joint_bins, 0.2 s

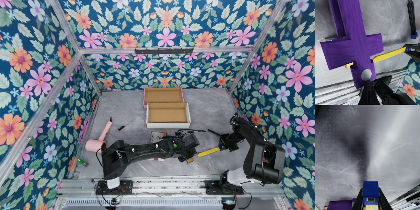R joints -19 86 52 -63 -13 54, 209 -337 52, -7 25 -97, -95 -30 0, 21. L joints -70 103 77 -31 1 -88, 152 -126 113, 16 -52 -84, 26 -80 54, 0. Camera -107 50 910, 61 1 -79, 0 -100 -2

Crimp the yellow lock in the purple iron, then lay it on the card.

128 128 128 128 128 128 0 128 128 128 128 128 128 0
